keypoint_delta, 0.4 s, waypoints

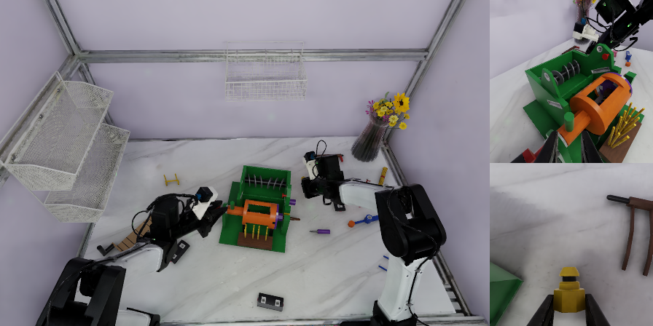R 231 835 597, -20 75 63, 95 -1 31, 27. L -68 730 437, 76 26 59, 61 3 -79, 23. Camera 878, 0 77 64, 100 0 0

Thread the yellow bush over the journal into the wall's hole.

R516430466502517468444515463 L500500500503500497497500504
